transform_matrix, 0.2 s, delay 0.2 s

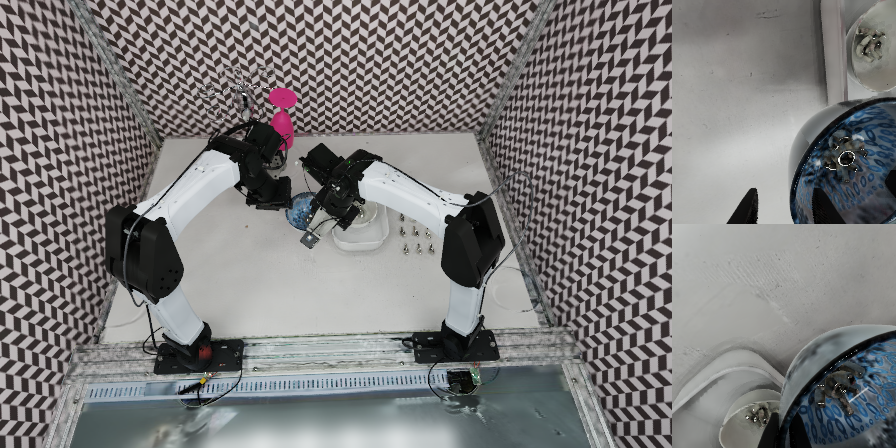R 281 -4 159, 16 23 -96, 56 78 28, 8. L 321 103 174, 13 -31 -94, -15 -94 29, 34. Camera -184 -2 891, 53 -3 -85, -4 -100 1
right matrix: -0.815 0.557 0.160 0.281 0.579 0.783 0.228 -0.004 0.002 0.278 -0.961 0.159; gripper: 0.008
left matrix: 0.980 -0.152 0.128 0.321 -0.106 -0.945 -0.311 0.103 0.168 0.291 -0.942 0.174; gripper: 0.034

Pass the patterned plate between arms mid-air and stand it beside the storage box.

right gripper: 0.000
left matrix: 0.979 -0.156 0.132 0.321 -0.110 -0.945 -0.307 0.096 0.173 0.286 -0.943 0.160
